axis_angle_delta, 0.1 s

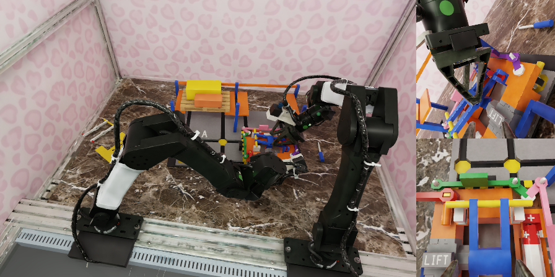R 348 -172 97, -10 69 -72, 99 10 -5, 50. L 250 -167 113, 87 -39 -32, -48 -49 -73, 24. Camera -278 -32 746, 67 10 -74, 15 -99 0

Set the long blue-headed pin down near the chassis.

right position: 0.3 0.2 1.5; rotation: 0.57 -0.81 0.12 2.2; gripper: 5.2
left position: 0.0 0.0 0.0; rotation: 0.97 0.22 0.07 0.1; gripper: 2.4
